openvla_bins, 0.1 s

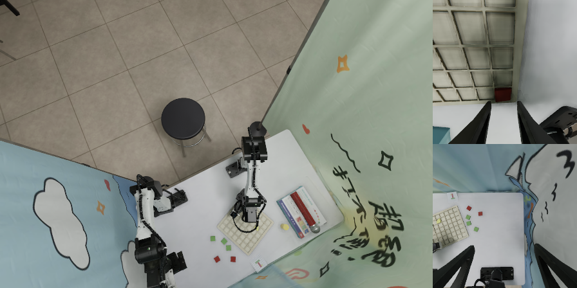R -171 505 954, 22 65 73, -89 43 -12, 94. L 153 295 1299, -2 20 98, -74 -66 12, 42. Camera 1358, 0 -25 -97

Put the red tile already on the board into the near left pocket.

128 128 128 128 128 128 255 128 128 128 128 128 128 114
